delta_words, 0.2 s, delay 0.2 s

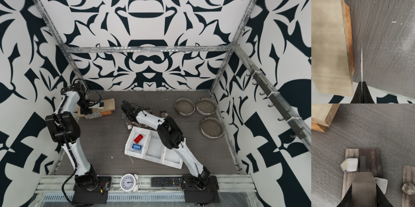R -201 830 556, -32 76 56, 86 -1 52, 28. L -462 774 540, -3 99 12, 27 12 -96, 2. Camera 897, 0 78 63, 100 0 0

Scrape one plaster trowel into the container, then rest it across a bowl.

R right 2 up 125 away 2 tipaway 3 ccw 2 tipleft 4 close 28 L down 1 tipaway 0 close 2
